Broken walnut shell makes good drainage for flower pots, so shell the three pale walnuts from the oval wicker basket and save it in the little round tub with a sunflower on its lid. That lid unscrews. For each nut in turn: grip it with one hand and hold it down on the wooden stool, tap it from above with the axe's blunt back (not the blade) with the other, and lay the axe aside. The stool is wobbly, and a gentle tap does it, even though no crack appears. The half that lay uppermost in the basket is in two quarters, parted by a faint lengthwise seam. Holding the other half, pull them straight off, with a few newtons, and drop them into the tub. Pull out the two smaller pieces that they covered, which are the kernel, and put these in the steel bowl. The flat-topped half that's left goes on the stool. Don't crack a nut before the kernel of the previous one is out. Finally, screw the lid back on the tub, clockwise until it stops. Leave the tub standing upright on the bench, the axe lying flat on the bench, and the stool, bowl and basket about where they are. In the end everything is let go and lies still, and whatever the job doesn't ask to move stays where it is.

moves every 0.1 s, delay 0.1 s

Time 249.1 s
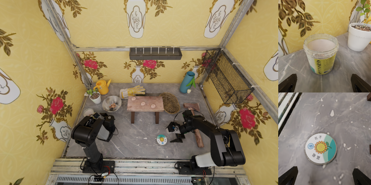C550 R547707321429570491485497599088 L409705356422520559560498580088

R498496495497500501500 L498501497
R498496495497500501500
R498496496497500501500
R499496496497500501500
R499496496497500501500
R487504498498503502500 L492499512501503501500
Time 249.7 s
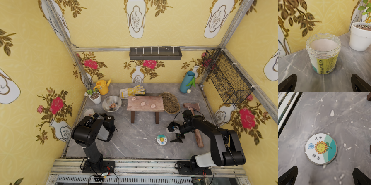C550 R547707321429570491485498599088 L408705355421520558559499581088

R476511501499506504500 L485497525504507501500
R472517497498505503500 L480501528503507501500
R475516498498504503500 L483501530504507500500
R479513502500504502500 L487499531504507500500
R482514503500503501500 L486500529504506500500
